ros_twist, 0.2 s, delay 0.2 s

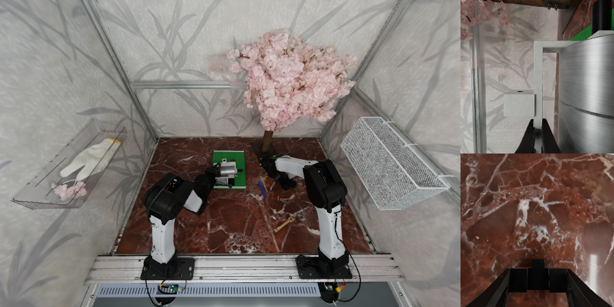R 378 -271 36, 13 -69 -71, -97 -22 4, 54. L 434 117 114, 93 -37 -7, -9 -1 -100, 8. Camera -54 58 797, 64 0 -77, -1 -100 0

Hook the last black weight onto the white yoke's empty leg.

right_twist: {linear: {x: 0.002, y: 0.004, z: 0.008}, angular: {x: 0.00, y: 0.00, z: 0.00}}
right_gripper: {position: 0.012}
left_twist: {linear: {x: 0.000, y: 0.000, z: 0.000}, angular: {x: 0.00, y: 0.00, z: 0.00}}
left_gripper: {position: 0.000}
